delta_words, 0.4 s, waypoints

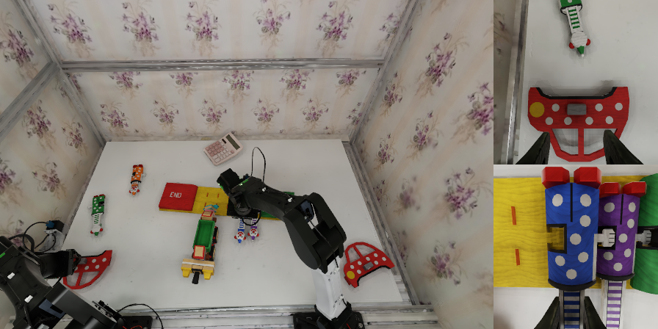R -6 837 479, -1 96 30, 99 4 -10, 22. L -519 777 286, -4 87 50, 100 1 6, 52. Camera 878, 1 76 65, 100 -1 0

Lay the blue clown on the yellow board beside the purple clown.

R right 1 down 20 near 3 tipnear 2 ccw 1 tipright 2 close 22 L right 0 tipaway 0 open 1
